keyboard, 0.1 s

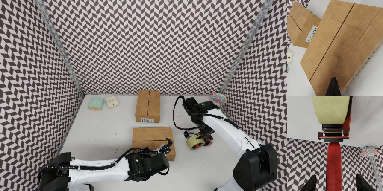R 333 662 398, 55 80 22, -32 -4 95, 59. L 23 716 293, 18 67 72, 51 56 -65, 0. Camera 856, -1 72 70, 100 1 0

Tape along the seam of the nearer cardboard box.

-
